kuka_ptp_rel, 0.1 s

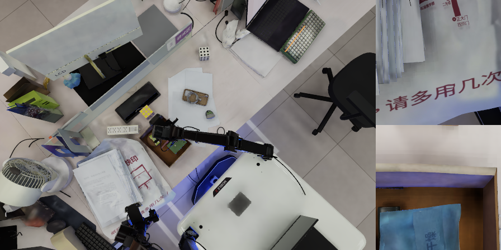R joints 34 143 133 -57 16 31, 499 -14 61, 43 -1 -90, 0 -100 1, 31. L joints 20 76 71 -69 15 43, 270 352 177, 31 -15 -94, -43 -90 0, 87. Camera 307 0 1279, 9 -10 -99, -73 -69 0

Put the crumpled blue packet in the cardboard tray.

R: PTP_REL {A1 0.01, A2 0.33, A3 -0.12, A4 0.54, A5 0.01, A6 0.01}
R: GRIP(25.9)
L: GRIP(87.8)
